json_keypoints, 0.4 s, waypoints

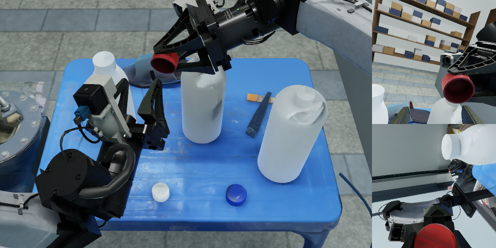R 303 45 301, -24 92 -31, 7 -30 -95, 39. L 260 83 282, 95 -22 23, -28 -92 28, 56. Camera -123 4 722, 58 2 -81, 1 -100 -1
{"right": {"points": [332.7, -65.6, 338.0, 301.3, 53.6, 329.1, 305.5, 35.7, 272.6]}, "left": {"points": [146.0, 108.7, 254.3, 249.5, 47.9, 292.0, 270.4, 117.5, 271.1]}}

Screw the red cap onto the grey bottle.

{"right": {"points": [359.5, -101.4, 349.7, 317.6, 12.4, 327.2, 352.8, 2.2, 283.0]}, "left": {"points": [169.3, 94.2, 212.5, 262.3, 3.9, 239.9, 300.7, 108.0, 223.1]}}
